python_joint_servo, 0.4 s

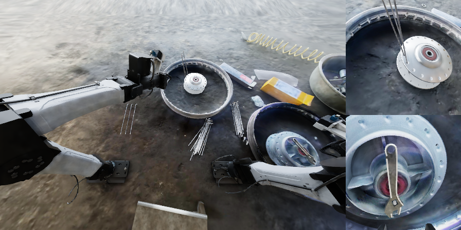R joints -74 88 81 -71 1 -96, 86 -610 173, 5 -20 -98, 37 -91 21, 35. L joints -31 101 70 2 9 -13, 432 18 184, 66 -57 -48, -51 -82 27, 23. Camera 50 -9 562, 41 0 -91, 1 -100 0
right.servo_j([-1.292, 1.539, 1.414, -1.239, 0.013, -1.676])
right.gripper.move(0.035)
left.servo_j([-0.548, 1.760, 1.215, 0.031, 0.152, -0.233])
left.gripper.move(0.023)

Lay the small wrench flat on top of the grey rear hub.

right.servo_j([-1.292, 1.511, 1.432, -1.234, 0.009, -1.675])
right.gripper.move(0.036)
